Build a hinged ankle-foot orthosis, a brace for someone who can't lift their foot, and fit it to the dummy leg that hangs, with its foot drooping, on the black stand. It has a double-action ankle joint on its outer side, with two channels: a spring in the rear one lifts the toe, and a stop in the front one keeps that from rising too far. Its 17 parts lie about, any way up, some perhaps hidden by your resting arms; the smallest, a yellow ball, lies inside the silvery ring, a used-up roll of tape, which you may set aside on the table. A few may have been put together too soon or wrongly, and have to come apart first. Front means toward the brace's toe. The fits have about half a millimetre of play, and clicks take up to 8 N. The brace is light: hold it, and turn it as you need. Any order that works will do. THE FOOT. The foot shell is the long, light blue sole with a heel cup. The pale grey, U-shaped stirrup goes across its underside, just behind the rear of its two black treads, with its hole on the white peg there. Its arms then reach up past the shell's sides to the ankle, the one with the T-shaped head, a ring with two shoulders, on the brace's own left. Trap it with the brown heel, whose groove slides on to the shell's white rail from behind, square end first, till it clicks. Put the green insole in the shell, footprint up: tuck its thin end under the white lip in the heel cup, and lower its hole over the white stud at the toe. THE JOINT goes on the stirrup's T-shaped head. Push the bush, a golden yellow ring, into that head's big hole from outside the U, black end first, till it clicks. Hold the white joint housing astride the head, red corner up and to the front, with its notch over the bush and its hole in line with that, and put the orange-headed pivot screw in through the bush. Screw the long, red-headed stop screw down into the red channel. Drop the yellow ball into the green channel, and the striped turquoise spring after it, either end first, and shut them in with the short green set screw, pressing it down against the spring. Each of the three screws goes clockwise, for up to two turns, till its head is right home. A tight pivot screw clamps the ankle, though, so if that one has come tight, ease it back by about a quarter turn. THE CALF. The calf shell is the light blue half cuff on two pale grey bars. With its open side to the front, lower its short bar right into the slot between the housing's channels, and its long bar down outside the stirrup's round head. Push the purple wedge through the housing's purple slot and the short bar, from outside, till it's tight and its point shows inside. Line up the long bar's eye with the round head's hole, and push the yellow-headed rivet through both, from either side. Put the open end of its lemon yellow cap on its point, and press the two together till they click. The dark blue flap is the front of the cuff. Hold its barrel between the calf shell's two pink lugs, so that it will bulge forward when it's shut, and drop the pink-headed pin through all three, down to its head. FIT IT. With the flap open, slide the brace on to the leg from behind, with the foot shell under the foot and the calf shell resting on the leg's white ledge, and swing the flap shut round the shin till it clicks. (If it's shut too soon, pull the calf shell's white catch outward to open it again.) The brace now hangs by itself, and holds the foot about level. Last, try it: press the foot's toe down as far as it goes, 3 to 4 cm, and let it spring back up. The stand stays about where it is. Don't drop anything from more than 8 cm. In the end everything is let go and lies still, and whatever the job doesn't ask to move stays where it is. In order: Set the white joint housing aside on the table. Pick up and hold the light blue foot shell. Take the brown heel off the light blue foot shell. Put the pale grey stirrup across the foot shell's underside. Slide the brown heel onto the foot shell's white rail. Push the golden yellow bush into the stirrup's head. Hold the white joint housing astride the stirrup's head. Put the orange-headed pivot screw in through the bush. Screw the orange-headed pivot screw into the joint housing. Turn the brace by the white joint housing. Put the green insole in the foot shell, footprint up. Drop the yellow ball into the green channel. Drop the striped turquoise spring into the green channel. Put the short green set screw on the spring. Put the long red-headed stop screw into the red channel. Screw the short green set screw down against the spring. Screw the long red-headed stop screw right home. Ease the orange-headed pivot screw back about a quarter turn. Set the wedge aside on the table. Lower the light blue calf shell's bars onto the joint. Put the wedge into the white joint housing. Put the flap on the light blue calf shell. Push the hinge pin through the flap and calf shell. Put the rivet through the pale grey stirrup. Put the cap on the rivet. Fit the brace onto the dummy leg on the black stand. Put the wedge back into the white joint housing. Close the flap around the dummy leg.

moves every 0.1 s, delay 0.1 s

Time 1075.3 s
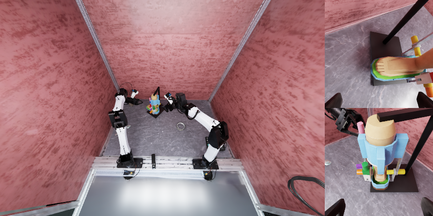C549 R505654393429546554561499579092 L444678423572558538566459437092

hold
hold
hold
hold
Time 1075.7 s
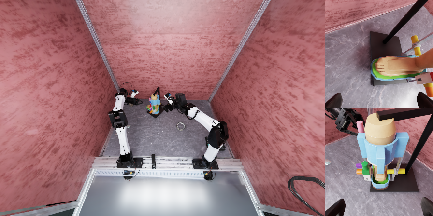C549 R505654394430546554561499579092 L444678423572558538566459437092

hold
hold
hold
hold
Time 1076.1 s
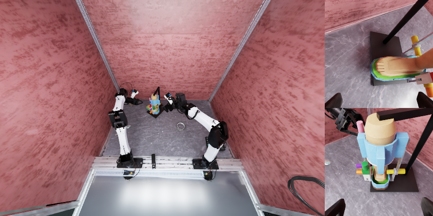C549 R505654394430546554561499579092 L444678423572558538566459437092

done
